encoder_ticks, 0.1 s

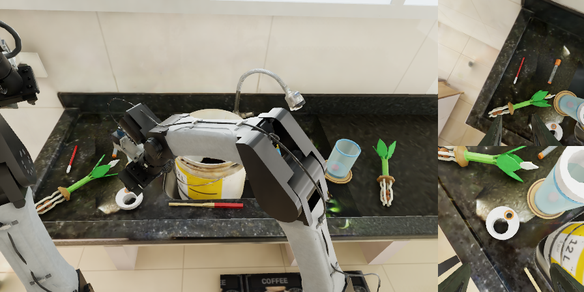R joints 49 121 92 -33 -4 -4, 327 168 134, 27 41 -87, 81 -58 -2, 88. L joints 26 111 118 -68 0 0, 423 433 301, 43 21 -88, 43 -90 0, 34. Camera -120 6 702, 70 -6 -71, -4 -100 4
2609,3420,3099,1674,2005,2004,88,2343,3316,3387,1279,2049,2049,34

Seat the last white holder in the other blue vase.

2625,3491,3167,1682,1997,1971,89,2343,3316,3387,1279,2049,2049,34
